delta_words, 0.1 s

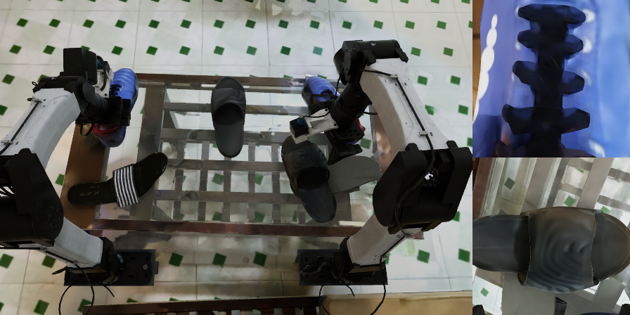R 209 710 275, -21 94 -29, -31 22 93, 94. L -307 777 374, -1 96 27, 100 2 -2, 81. Camera 850, 1 95 32, 100 -1 0

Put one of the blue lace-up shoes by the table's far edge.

R tipaway 0 open 1 L left 1 down 22 near 2 tipaway 1 cw 1 tipright 1 close 40
